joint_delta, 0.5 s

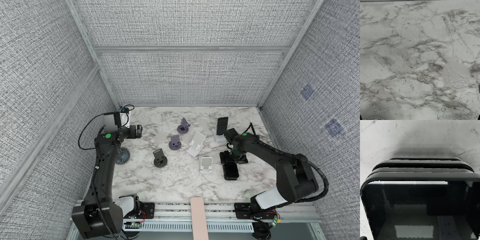R joints 20 88 55 -57 0 19, 235 -220 50, 0 -1 -100, 1 -100 1, 98. L joints 9 68 66 -43 9 8, 338 329 247, 73 -5 -68, -6 -100 1, 98. Camera -127 67 876, 64 1 -77, 0 -100 -1

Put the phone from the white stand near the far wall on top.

R490410539497535462501 L500500500500500500501
